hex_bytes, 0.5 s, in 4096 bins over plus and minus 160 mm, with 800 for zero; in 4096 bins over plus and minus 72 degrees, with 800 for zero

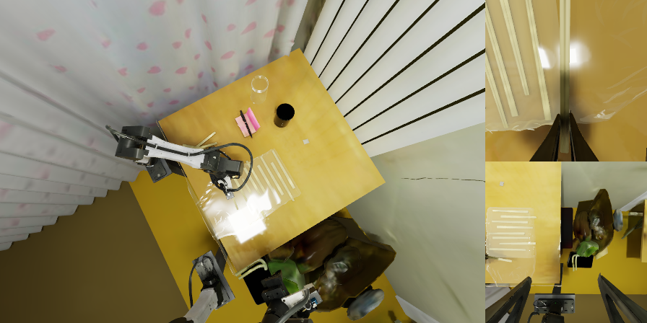R 133 697 -272, 42 88 23, 50 -1 -87, 92. L -76 959 75, 13 96 -26, -93 3 -37, 11. Camera 1004, 0 99 16, 100 0 0

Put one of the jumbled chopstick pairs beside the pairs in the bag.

80080080080080080000085E7FB8DD7EA7E07DAF43
